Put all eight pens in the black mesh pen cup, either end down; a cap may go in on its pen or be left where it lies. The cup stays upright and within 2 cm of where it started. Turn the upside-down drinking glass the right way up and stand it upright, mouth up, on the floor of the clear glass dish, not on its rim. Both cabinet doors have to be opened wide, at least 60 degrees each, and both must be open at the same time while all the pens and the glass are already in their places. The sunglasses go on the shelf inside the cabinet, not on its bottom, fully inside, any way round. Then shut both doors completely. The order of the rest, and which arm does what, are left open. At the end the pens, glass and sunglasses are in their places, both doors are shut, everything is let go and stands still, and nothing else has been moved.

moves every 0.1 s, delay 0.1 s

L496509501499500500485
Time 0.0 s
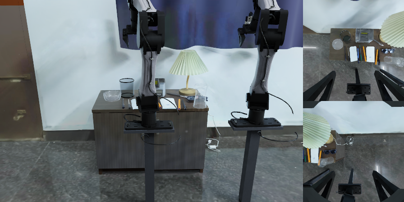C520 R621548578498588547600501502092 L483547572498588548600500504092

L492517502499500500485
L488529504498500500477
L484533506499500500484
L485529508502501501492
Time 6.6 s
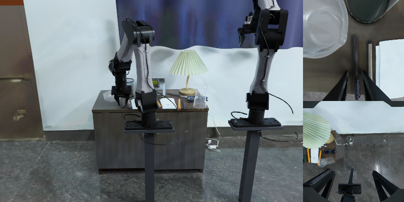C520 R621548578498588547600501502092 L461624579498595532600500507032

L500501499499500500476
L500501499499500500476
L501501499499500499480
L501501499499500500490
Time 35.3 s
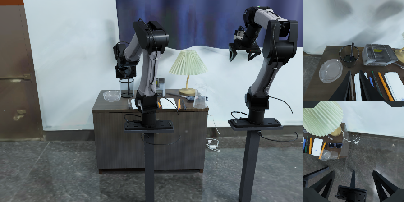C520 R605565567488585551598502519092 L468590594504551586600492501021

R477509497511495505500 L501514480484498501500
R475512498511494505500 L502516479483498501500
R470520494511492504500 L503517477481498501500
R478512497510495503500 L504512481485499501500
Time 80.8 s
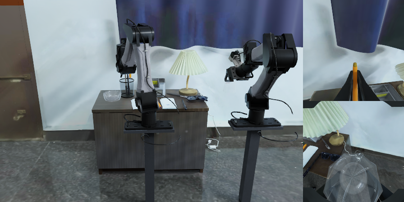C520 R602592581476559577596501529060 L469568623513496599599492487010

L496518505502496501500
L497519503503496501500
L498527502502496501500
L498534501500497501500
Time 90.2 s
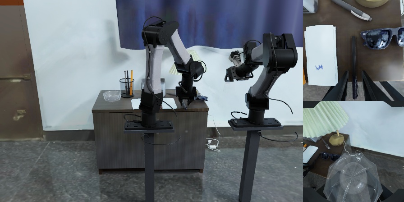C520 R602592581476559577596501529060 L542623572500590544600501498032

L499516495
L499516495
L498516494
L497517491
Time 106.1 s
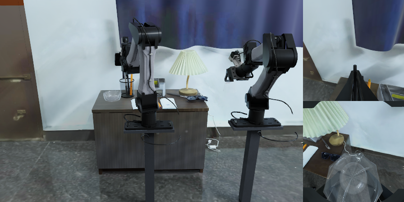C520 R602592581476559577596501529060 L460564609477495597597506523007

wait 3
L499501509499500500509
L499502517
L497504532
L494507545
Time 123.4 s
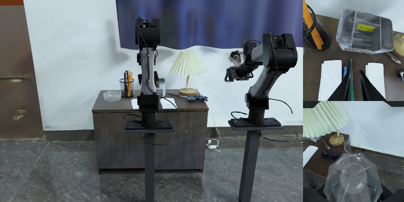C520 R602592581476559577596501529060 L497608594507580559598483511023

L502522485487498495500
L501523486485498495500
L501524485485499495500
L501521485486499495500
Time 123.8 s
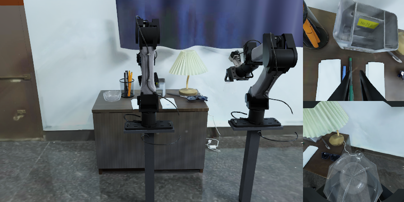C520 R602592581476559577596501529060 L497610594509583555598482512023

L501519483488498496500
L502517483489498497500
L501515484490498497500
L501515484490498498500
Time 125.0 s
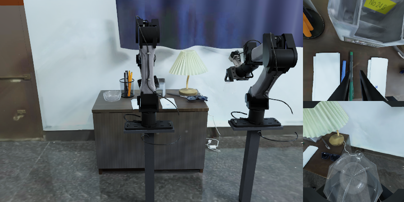C520 R602592581476559577596501529060 L498615590512588546597479515023

L500503500500500502500
L500505500500500503500
L500507500499500505500
L498509500499500507500
L498509501500500507500
L498509502501500508500
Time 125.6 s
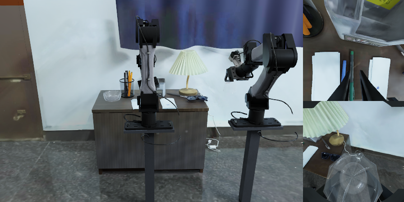C520 R602592581476559577596501529060 L498617590510589544597481516023

L498509503501500508500
L498510502501500508500
L498511501502500506500
L497511501502499505500
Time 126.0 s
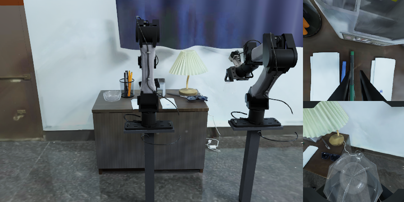C520 R602592581476559577596501529060 L498619590507590543598486515023

L497511500502499504500
L498512500501500504500
L499512499501500504500
L499511499502500504500
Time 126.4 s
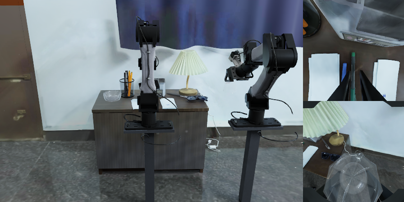C520 R602592581476559577596501529060 L498621591505590543598487516023

L499511498502500503500
L499511499502500503500
L499512499501500503500
L498513499501500503500
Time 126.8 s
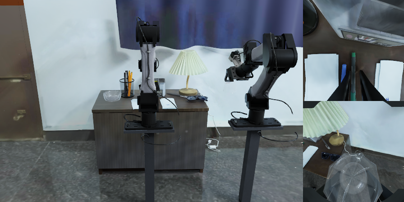C520 R602592581476559577596501529060 L498623591505590543598487516023

L498514498501500503500
L499516495500500503500
L500500500500500500500
L500500500500500500500
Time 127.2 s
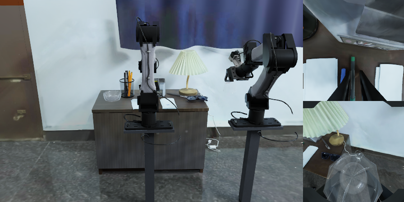C520 R602592581476559577596501529060 L498623593505588547598486515023

hold
hold
L501501499500500500485
L501501499499500500485
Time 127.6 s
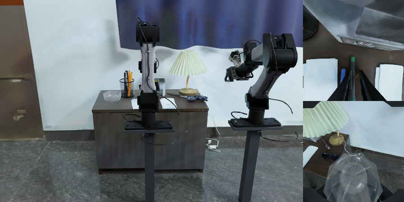C520 R602592581476559577596501529060 L498623593505588547598486515019

L501501499500500501490
hold
hold
hold
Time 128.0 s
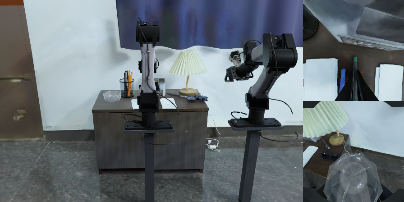C520 R602592581476559577596501529060 L498623593505588547598486515008

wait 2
L500494498
L500487497
L500471493502500501500
L500454489505500501500
L496437489514500503500
L492432489521500505500
L486441491523500507500
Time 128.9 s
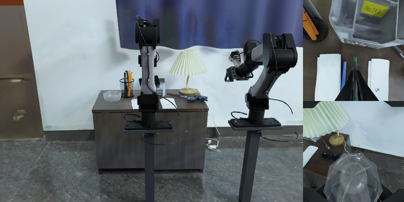C520 R602592581476559577596501529060 L498610591505584554598486514008

L480453492522499508500
L474461503523500509500
L469459513527500510500
L468454522531501510500
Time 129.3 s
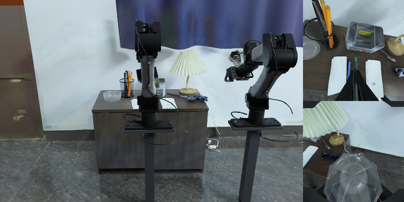C520 R602592581476559577596501529060 L493598588500572569598487513008

L470448526534502510500
L472444529536504510500
L473440530537505511500
L472439531538506512500
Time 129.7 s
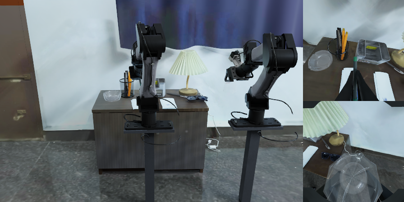C520 R602592581476559577596501529060 L482590593493554584598490515008

L472442532537506512500
L472446532537506512500
L473443530537506513500
L479443524535506513500
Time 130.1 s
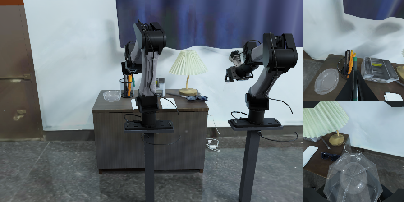C520 R602592581476559577596501529060 L471581603491530595599492512008

L484442518532505513500
L493446512526505511500
L498452507520504509500
L500458504516503508500
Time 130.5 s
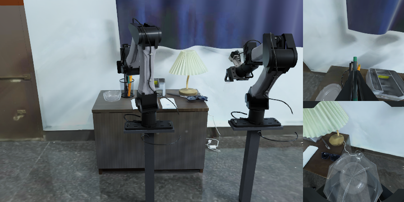C520 R602592581476559577596501529060 L466576608491512599599495509008

L499465502513502506500
L499470502511502506500
L499473502510502505500
L499476501508501504500
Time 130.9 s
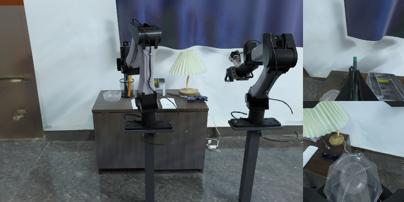C520 R602592581476559577596501529060 L466572609493505600600497508008

L499483500506501503500
L500491500503500502500
L500495499
L500498500
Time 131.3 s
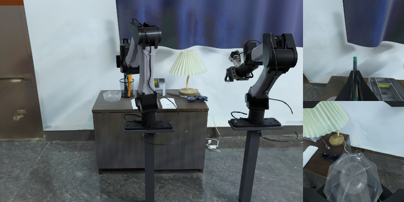C520 R602592581476559577596501529060 L466567609494499600600499506008

hold
hold
L500500508
L499500517
L497505530
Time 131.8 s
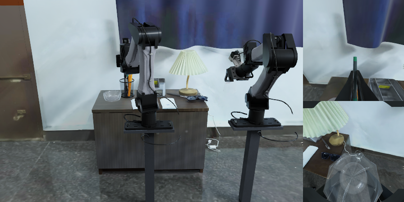C520 R602592581476559577596501529060 L466566610494498600600500506008

L497514540
L499517531497499499500
L498519522498498499500
L498519516
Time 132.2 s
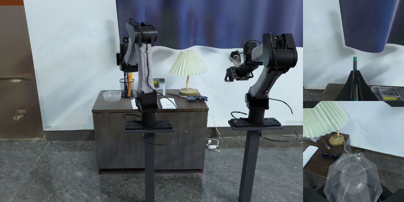C520 R602592581476559577596501529060 L465567620496498600600500504008

L498524512
L500528506
L500529500
L501532497
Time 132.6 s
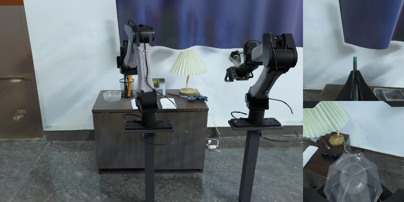C520 R602592581476559577596501529060 L465571624495497600600500505008

L502541496498498500500
L502549495496498499500
L502547495496498499500
L502541494497498499500
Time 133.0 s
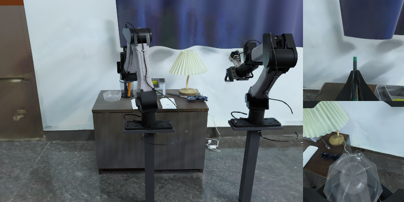C520 R602592581476559577596501529060 L465580624495497600600500505008

L503531493
L503527493
L503522493498498500514
L502520494497498499514
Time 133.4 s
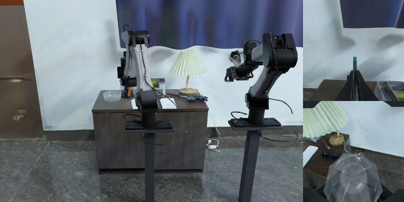C520 R602592581476559577596501529060 L465585624495496600600500505010

L502520494496498499510
L502521494495498498500
L503520488494498498500
L503519481493498498500
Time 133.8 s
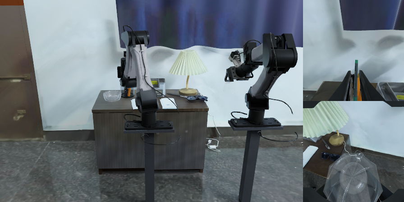C520 R602592581476559577596501529060 L465584623495493600600501505021

L505509471493498498500
L506492464495498499500
L506482466497499501500
L511480468491499500500
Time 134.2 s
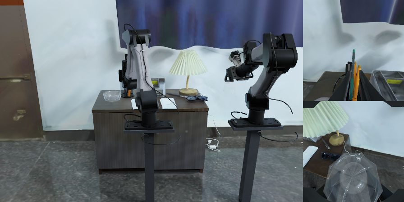C520 R602592581476559577596501529060 L468586615494499600600499506021

L516491468481499499500
L514503475480499498500
L518520476474498497500
L522545477466498494500
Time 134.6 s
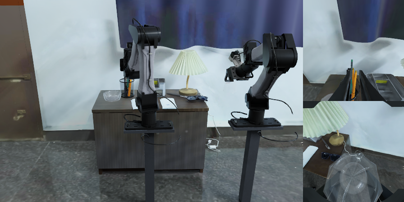C520 R602592581476559577596501529060 L471571607494500600600503506021

L525556473461497494500
L524555470461497495500
L521560471461496496500
L519559472461496497500
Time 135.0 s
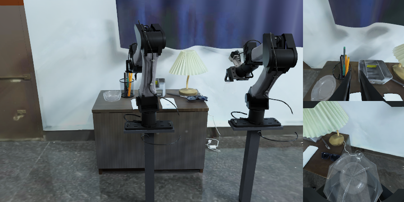C520 R602592581476559577596501529060 L480580601495527596600500505021

L518554472463496498500
L518549471465496498500
L516548472467496498500
L512547474469495497500
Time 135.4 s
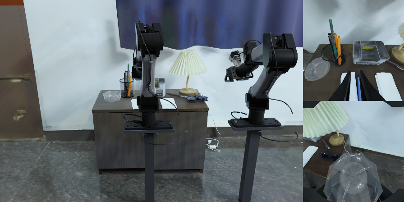C520 R602592581476559577596501529060 L488594595496556583600501504021

L507542478474495498500
L504539480476495498500
L502533483480496498500
L502528487482497498500
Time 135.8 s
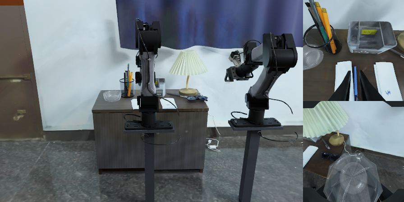C520 R602592581476559577596501529060 L491604591496573568600500506021

L502524487484497499500
L502520488486498499500
L501515489489498499500
L501515489489498500500
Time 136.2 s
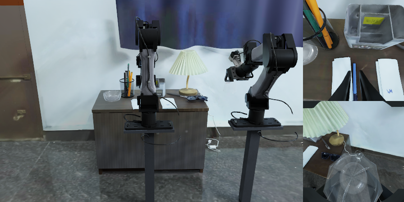C520 R602592581476559577596501529060 L492610590496580560600500506021

L501515490489498499500
L501516490488498499500
L500517490488498499500
L501515489489498499500
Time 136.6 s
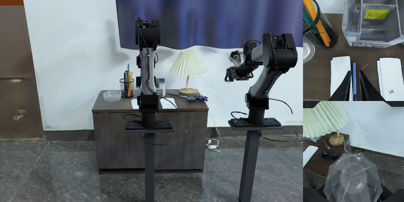C520 R602592581476559577596501529060 L492612590497583556600500506021

L501512489490498500500
L501509489492498500500
L500507490493498500500
L500507489493498500500
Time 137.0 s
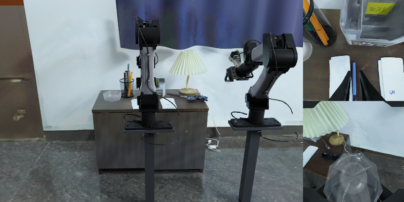C520 R602592581476559577596501529060 L492614590497584553600500507021

L500508489493498500500
L500507490493498500500
L500506493495499500500
L499503495497499500500
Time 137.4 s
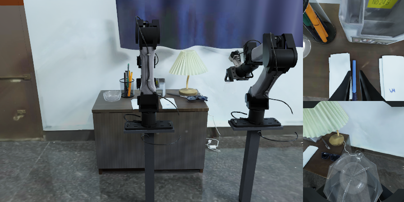C520 R602592581476559577596501529060 L492615588496587550600500508021

L499501497
L500500499
hold
hold
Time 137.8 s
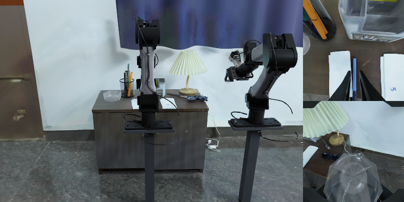C520 R602592581476559577596501529060 L492616587496588547600500509021

hold
L500501501
L501503501
L501506500500501500500
L501509499
L501509500
L502510500500502500500
L502512499
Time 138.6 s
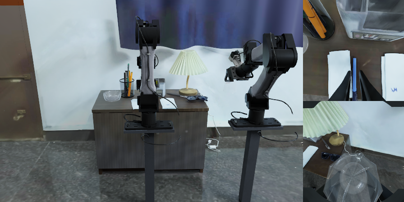C520 R602592581476559577596501529060 L492617587496589546600500509021

L502512499
L502513498
L502515497
L502515496
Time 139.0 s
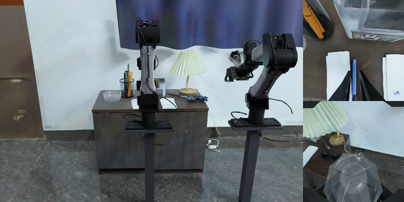C520 R602592581476559577596501529060 L492619588496589546600500509021

L501515497
L501514498
L501512498
L501512497
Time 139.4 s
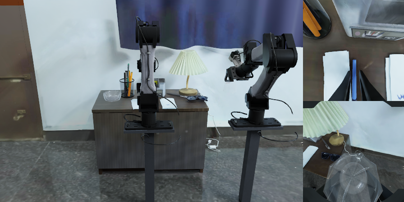C520 R602592581476559577596501529060 L492622587496589546600500508021

L501513497
L501515496
L501516496
L501517494
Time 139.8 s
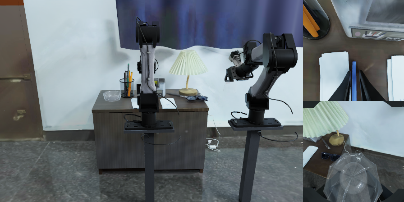C520 R602592581476559577596501529060 L492623588496588547600500508021

L501519492
L501517492
L500500500500500500500
L500500500500500500500
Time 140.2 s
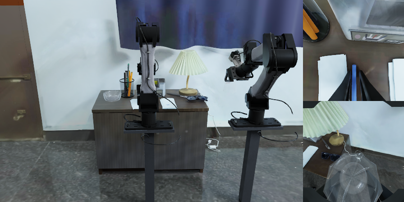C520 R602592581476559577596501529060 L492624590496587550600500508021

hold
hold
L500501499500500500486
L500501499500500500486
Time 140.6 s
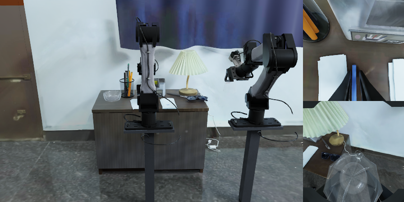C520 R602592581476559577596501529060 L492624590496587550600500508017

L500501499500500500492
hold
R500499500500500502490
R499498500500501503490
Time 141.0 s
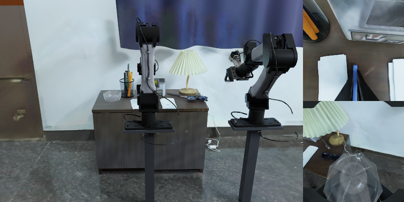C520 R602592581476559577596501529060 L492624590496587550600500508009

R498494500499502510490
R496490500497502517490
R492487500496503523490 L500495498
R486483500496502527490 L500490497
R477482500495501529490 L500477495502500500500
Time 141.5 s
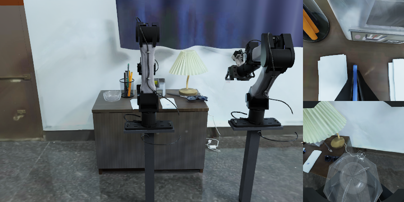C520 R602590581471557577596515525060 L492624590496587550600500508009

R473482500495502530490 L500463494504500501500
R468480501495502531490 L499453497512499502500
R464478503496502531490 L497452499518499504500
R460476504497502531490 L492456500521498505500
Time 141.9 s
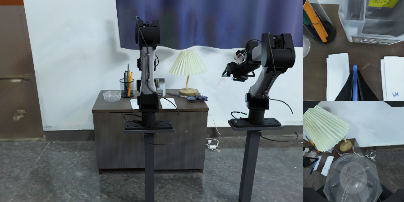C520 R596588581460553575589541518060 L492614589495583555600501509009

R461477504498503530490 L488462501523498505500
R462479503497504530490 L482459510526498506500
R464482503496505530490 L477453518529498507500
R466484504496506529490 L472448523531498508500
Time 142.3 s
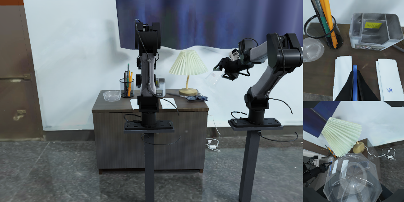C520 R583582581447542574574565516060 L490605588491571569599502511009

R468484506496508529490 L472445524532499508500
R480487507498508521490 L481455519526501507500
R481487508498508521490 L483453519527502507500
R478484509498509522490 L483449520529503508500
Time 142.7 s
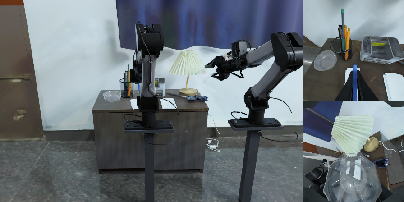C520 R572579580439533572557582510060 L481596593484554582598504517009

R481487508499507518490 L486455517525503507500
R478486507499507520490 L485453518526503507500
R478484508499509522490 L484453519526503507500
R481486507500508518490 L485462515522503506500
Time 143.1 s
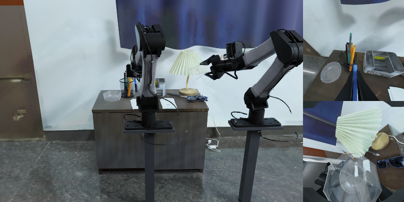C520 R564577581437526573542591505060 L475586598480536591598504519009

R479485506500508520490 L484458516524503507500
R480481508500509521490 L484453517526503508500
R482483507501509520490 L485456515524503508500
R484483506501508519490 L486453513524503509500
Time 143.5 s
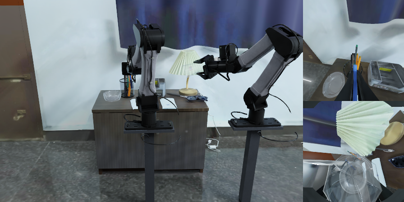C520 R555576581435519574527596499060 L469581602478521595598503522009

R489480508502509518490 L488449513524503509500
R491481507502508516490 L489449512523502508500
R492482506502507514490 L491451511521502508500
R494482506503507513490 L492454509519503507500
